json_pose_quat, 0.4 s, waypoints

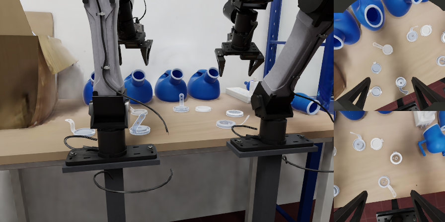R 226 -193 174, 41 -6 -91, -14 -99 0, 92. L 329 129 206, 36 -18 -92, -44 -90 1, 92. Camera -577 173 276, 95 -17 -26, -17 -98 0
{"right": {"position": [0.226, -0.193, 0.174], "rotation": [0.016, 0.975, -0.067, 0.212], "gripper": 0.092}, "left": {"position": [0.329, 0.129, 0.206], "rotation": [0.051, 0.954, -0.218, 0.199], "gripper": 0.092}}

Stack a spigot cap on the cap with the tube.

{"right": {"position": [0.204, -0.161, 0.053], "rotation": [0.034, 0.965, -0.149, 0.214]}, "left": {"position": [0.394, -0.003, 0.107], "rotation": [0.106, 0.867, -0.451, 0.185]}}
